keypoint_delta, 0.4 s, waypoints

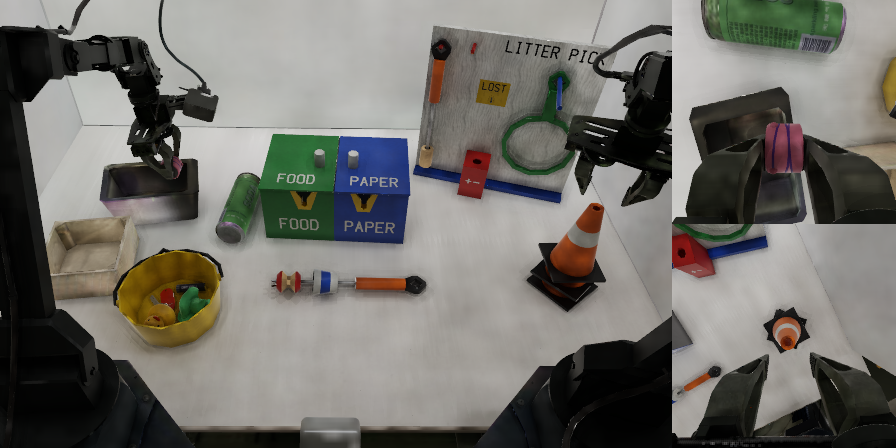R 378 479 551, 11 97 22, 88 1 -48, 47. L -298 570 728, 7 100 -3, -2 -3 -100, 26. Camera 697, 0 70 72, 100 0 0

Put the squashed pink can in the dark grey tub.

R500500500496500502504500498 L431516524489503510488500500
